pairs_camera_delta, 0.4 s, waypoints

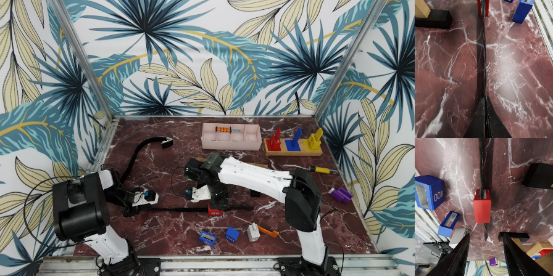R 50 235 795, 16 61 78, 0 -79 62, 52. L -227 280 847, 65 49 58, -2 77 -64, 3. Camera 865, 1 -63 -77

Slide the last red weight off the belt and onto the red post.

R: position x=-18 y=+15 z=+11 rotation rx=-1.6 ry=+1.5 rz=+0.5 grip=+1 | L: position x=+0 y=+0 z=-1 rotation rx=-0.1 ry=-0.6 rz=+0.1 grip=-3
